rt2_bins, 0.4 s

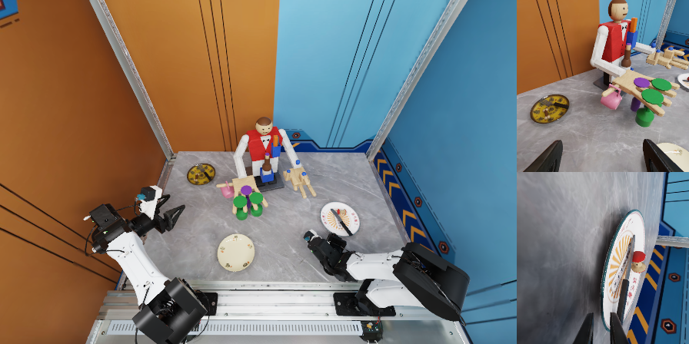R 239 -252 31, 79 -34 -51, 44 -27 86, 15. L 249 339 284, 80 -55 -24, -57 -82 -1, 71. Camera -123 55 885, 64 1 -77, 0 -100 -1

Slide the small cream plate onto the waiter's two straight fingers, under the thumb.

0 117 134 135 128 128 128 215 128 128 128 128 128 128 63
